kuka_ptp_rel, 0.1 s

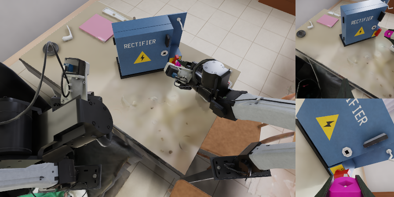R joints 34 80 32 32 6 -52, 353 -97 164, 85 44 -28, 47 -42 77, 36. L joints -78 55 73 -80 -49 -55, 161 173 301, 80 -14 -58, -17 -99 0, 0. Camera -60 53 693, 46 -5 -88, -6 -100 2

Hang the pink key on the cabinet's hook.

R: PTP_REL {A1 0.20, A2 -0.40, A3 2.50, A4 -5.04, A5 1.49, A6 3.74}
R: GRIP(22.1)
